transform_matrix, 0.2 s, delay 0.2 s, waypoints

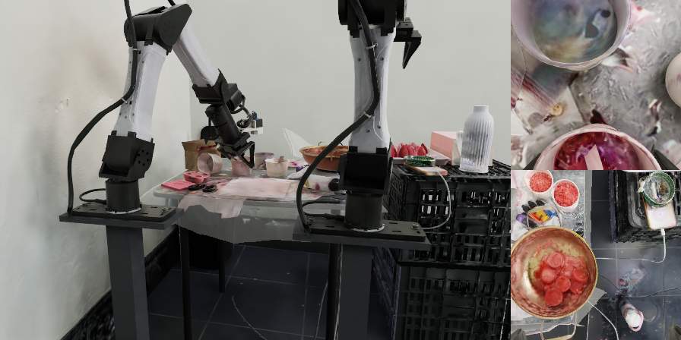R 270 -275 305, 47 -1 -89, 2 -100 2, 92. L 416 85 35, 37 -31 -87, -64 -77 1, 68. Camera -653 -174 248, 96 20 -21, 20 -98 0
right matrix: 0.885 0.015 0.465 0.270 0.021 -1.000 -0.009 -0.275 0.465 0.018 -0.885 0.305; gripper: 0.092
left matrix: 0.676 -0.637 0.372 0.416 -0.555 -0.771 -0.313 0.085 0.486 0.005 -0.874 0.035; gripper: 0.068

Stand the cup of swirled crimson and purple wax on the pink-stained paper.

right matrix: 0.885 0.015 0.465 0.270 0.021 -1.000 -0.009 -0.275 0.465 0.017 -0.885 0.305
left matrix: 0.676 -0.640 0.367 0.384 -0.556 -0.769 -0.316 0.062 0.484 0.010 -0.875 0.108; gripper: 0.064
